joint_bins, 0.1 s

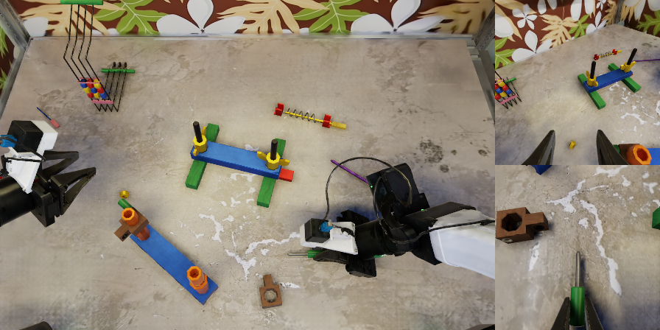R joints 18 83 27 -16 -39 -64, 190 -127 22, 1 65 -76, 100 -2 -1, 12. L joints 20 55 32 -20 53 36, 279 263 189, 69 -60 -41, -66 -75 0, 40. Camera -6 -5 720, 48 1 -88, 1 -100 -1

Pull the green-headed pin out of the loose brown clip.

128 129 128 128 128 127 0 129 128 128 129 129 129 109
